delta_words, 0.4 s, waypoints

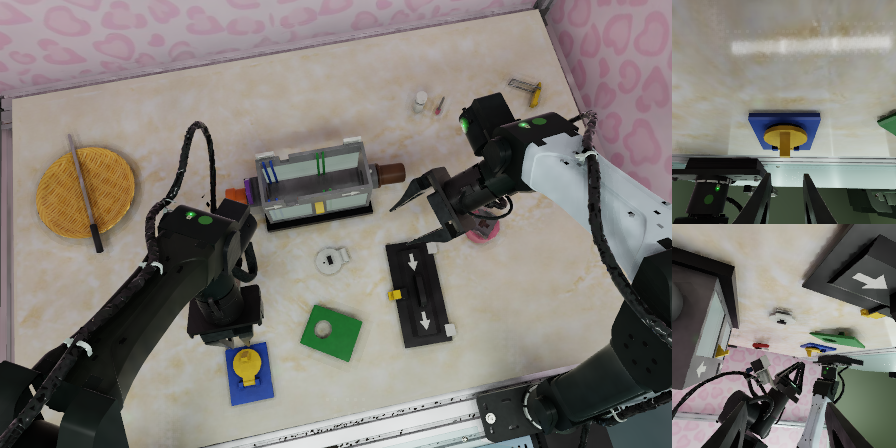R 112 647 186, -73 63 -27, 45 15 -88, 55. L -149 698 11, 9 87 -49, 98 0 18, 22. Camera 767, 0 96 28, 100 0 0

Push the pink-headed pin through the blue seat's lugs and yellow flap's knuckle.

R right 0 tipaway 0 close 1 L left 1 up 3 near 1 tipnear 1 open 1
